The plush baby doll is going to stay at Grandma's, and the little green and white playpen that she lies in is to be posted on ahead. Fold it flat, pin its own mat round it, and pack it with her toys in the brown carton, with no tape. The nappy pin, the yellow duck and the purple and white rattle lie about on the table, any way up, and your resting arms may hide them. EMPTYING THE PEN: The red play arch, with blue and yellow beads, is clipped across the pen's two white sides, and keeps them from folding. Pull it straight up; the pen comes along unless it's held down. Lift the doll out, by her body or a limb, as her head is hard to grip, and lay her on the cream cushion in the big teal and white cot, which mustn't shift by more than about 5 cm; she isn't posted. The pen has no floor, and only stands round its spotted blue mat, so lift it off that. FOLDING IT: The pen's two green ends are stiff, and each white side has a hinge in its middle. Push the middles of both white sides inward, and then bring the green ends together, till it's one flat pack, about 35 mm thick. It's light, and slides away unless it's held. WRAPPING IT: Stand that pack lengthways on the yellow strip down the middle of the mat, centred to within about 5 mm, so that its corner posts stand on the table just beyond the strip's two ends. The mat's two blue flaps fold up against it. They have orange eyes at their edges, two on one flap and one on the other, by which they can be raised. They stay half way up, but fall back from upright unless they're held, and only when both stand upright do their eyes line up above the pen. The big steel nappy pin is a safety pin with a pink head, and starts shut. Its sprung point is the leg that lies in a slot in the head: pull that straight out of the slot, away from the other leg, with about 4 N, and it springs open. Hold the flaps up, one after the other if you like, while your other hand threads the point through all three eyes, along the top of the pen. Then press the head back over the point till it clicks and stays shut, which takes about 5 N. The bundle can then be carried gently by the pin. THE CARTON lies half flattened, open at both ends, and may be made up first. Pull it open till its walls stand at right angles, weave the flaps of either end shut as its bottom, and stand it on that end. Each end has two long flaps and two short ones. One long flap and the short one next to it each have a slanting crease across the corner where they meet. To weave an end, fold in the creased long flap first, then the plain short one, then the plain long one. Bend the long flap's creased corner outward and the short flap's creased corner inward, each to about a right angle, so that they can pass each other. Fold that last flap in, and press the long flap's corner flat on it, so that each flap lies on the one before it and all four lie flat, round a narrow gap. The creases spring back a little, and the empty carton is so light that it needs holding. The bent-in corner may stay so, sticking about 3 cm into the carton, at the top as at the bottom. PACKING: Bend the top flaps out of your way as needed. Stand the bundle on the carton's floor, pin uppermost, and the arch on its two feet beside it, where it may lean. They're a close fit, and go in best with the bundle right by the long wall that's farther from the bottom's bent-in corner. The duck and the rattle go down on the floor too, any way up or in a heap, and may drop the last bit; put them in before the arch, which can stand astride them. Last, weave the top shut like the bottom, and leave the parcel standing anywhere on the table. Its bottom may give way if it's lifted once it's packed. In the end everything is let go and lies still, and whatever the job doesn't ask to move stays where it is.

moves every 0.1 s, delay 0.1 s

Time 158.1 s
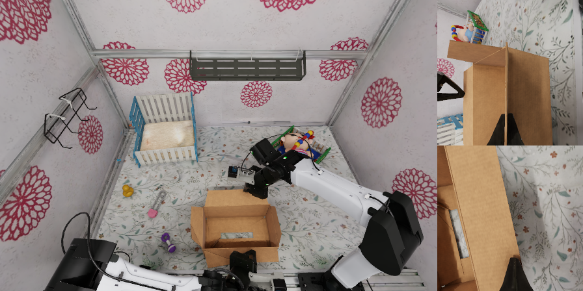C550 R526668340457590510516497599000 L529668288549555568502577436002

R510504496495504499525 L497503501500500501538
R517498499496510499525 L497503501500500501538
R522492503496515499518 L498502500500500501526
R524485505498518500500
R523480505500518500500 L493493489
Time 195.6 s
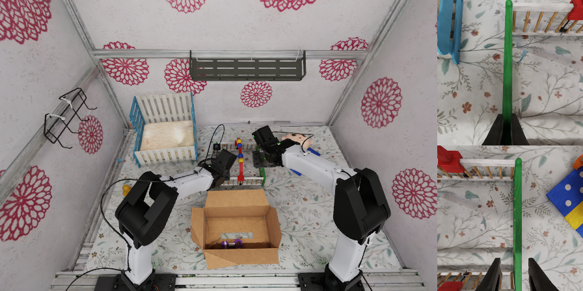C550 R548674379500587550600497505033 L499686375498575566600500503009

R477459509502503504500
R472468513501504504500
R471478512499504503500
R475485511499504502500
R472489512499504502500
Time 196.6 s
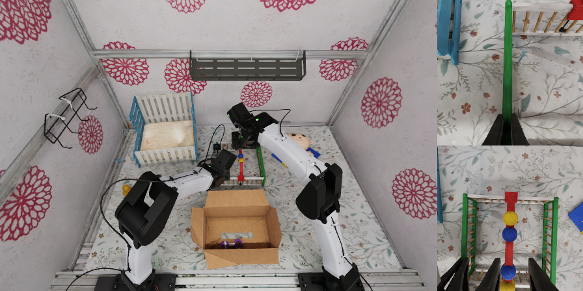C550 R526660388498588547600499507033 L499686375499575566600500502009

R493512506500505501500
R496510504502504502500
R496507506504504503500
R496507507504504504500
R495498509506504505500
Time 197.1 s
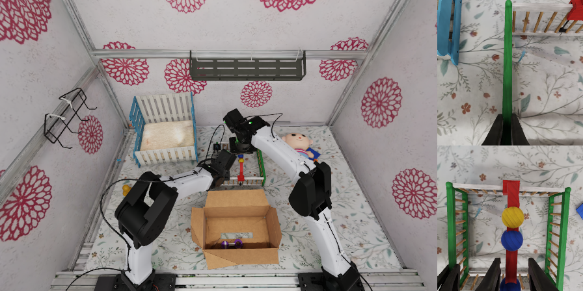C550 R526669387502591541600495506033 L499686375499575566600500502009

R494491510508504506500
R494492509507504506500
R495492509507504505500
R495490509507504506500
R495491509507504506500
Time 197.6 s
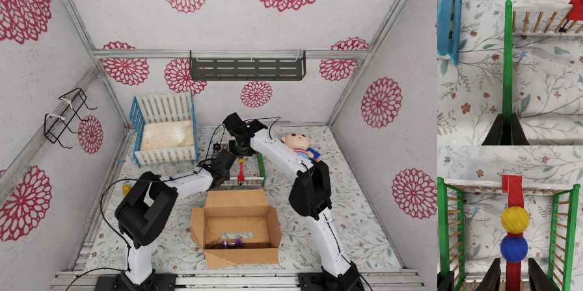C550 R526673387503591540600494506033 L499686375499575566600500502009

R496489508507504505500
R495485508507504506500
R495482509508504506500
R496483508507504506500
R496483507507504505500
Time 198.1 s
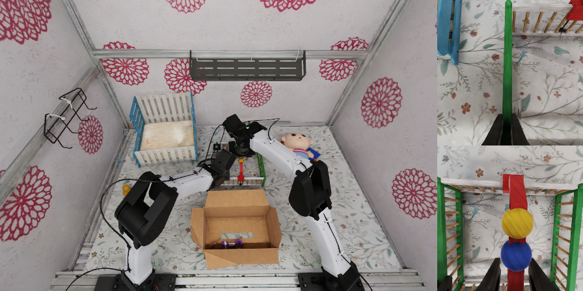C550 R526675388502591541600495506033 L499686375499575566600500502009

R496482507507504505500
R496482507507504505500
R497482507507504505500
R497482507507504505500
R496482507507504505500
R496482507507504505500
R496482507507504505500
R496482507507504505500
R496482507507504505500
R497483506506504505500
R498485504505503504500
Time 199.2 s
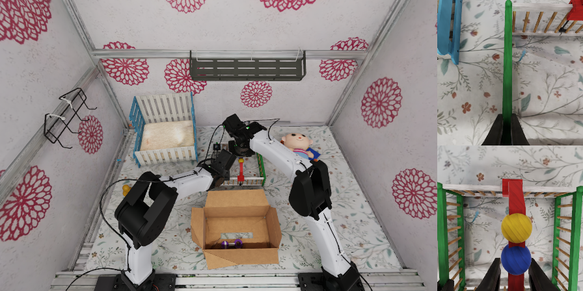C550 R525674389502590543600496504033 L499686375499575566600500502009

R498487502503501503500
R499491501
R499494500
R499494500
R499494500
R499494500
R499494500
R499494500
R499494500
R499494500
R499494500
R499494500
R499494500
R499494500
R499494500
R499495500
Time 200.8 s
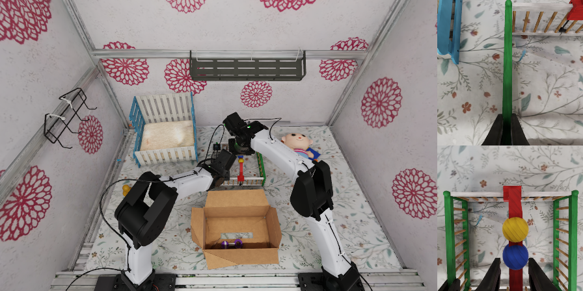C550 R525672390501589545600498503033 L499686375499575566600500502009

R499497500
R499497500
R499497500
R499497498
R500496495501501501500
R500496493
R500497492
R499497496
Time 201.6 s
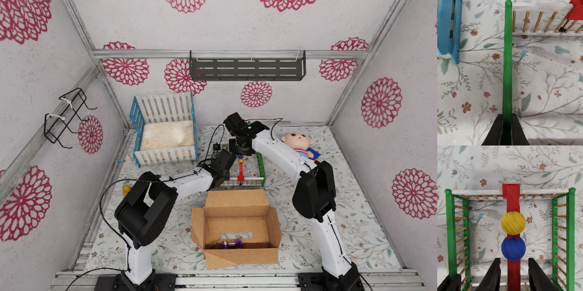C550 R525671388500589546600499502033 L499686375499575566600500502009

hold
hold
hold
R501502500
hold
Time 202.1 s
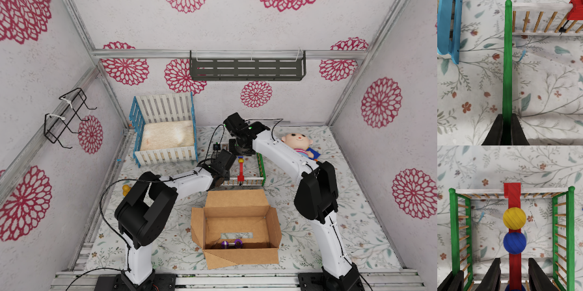C550 R525670388500589546600499502033 L499686375499575566600500502009

hold
hold
hold
R500499500500500500467
R500499500500500500467
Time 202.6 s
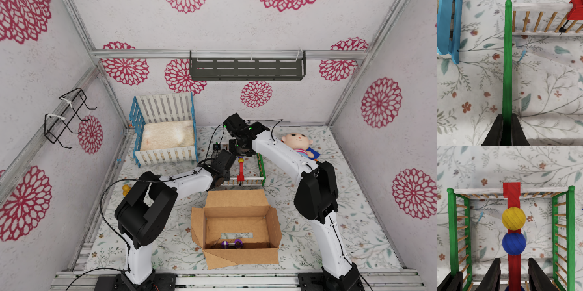C550 R525670388500589546600499502033 L499686375499575566600500502009

R500500500500500500486
R500502499499500499489
R499502499499500500489
R500502500499500500489
R500497500
R500492500
R500487499
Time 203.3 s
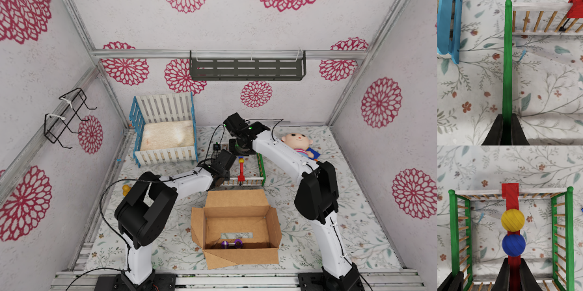C550 R525669388500588547600499501011 L499686374499575566600500502009

R500484500
R500483499
R501484498
R501486498497500498490
R501491498495500497490
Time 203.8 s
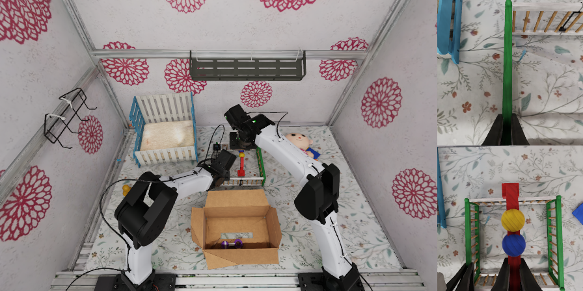C550 R525658388498586550600502501012 L499686374499575566600500502009

R501506497494500496490
R502520496492500495490
R504528494491500494490
R501526497493500495490
R500523500495500496490
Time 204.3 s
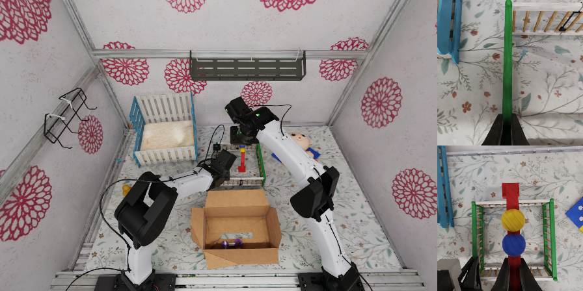C550 R525652387498587550600502501011 L499686374499575566600500502009

R499521501496500497490
R499521502496500497490
R499521502496500497490
R498520502496500497490
R498520502496500497490
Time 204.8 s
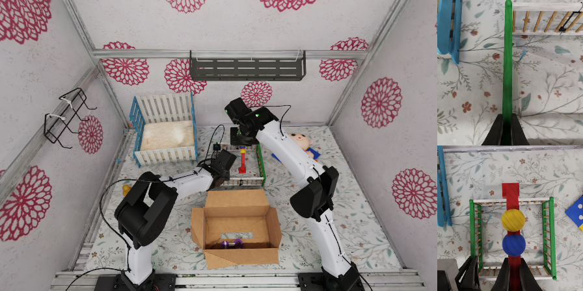C550 R525652387498587549600501501011 L499686374499575566600500502009

R498519502496500497490
R498519502496500498490
R498518502497500498490
R498518502497500498490
R498518502497500498490
R498516503497499498490
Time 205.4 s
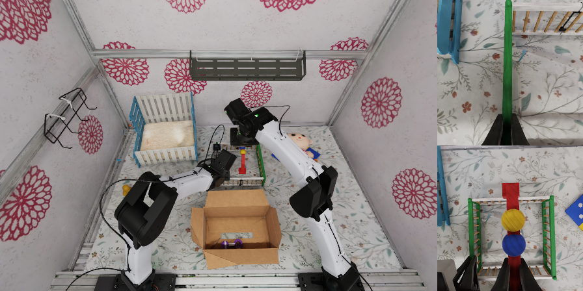C550 R525653387499588548600501501011 L499686374499575566600500502009

R498516503497499498490
R498515503497499498490
R498515503497500498490
R498515503497500498490
R498517503497499498490
R498519502497499498490
R498520502496499497490
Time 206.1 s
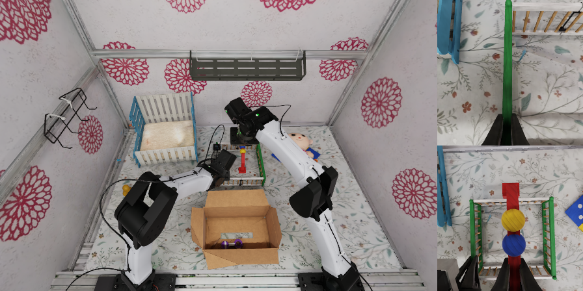C550 R525653387499587549600501501011 L499686374499575566600500502009

R498518502497500498490
R498513503
R498514503498499498490
R498514503498499498490
R510511494
R522507486
